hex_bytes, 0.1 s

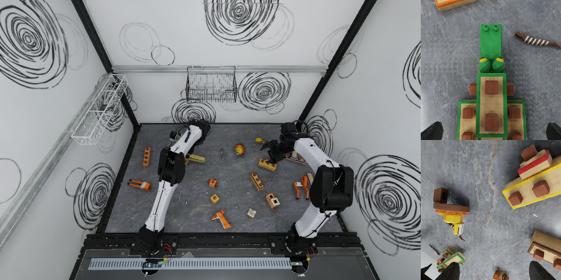R 297 759 524, -39 87 29, 40 44 -80, 63. L -155 798 587, -59 80 14, 22 -1 97, 91. Camera 886, 0 77 64, 100 -1 0

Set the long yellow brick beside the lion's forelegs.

8968387E87A483B9C452E7F97EC7EE8177E9801042
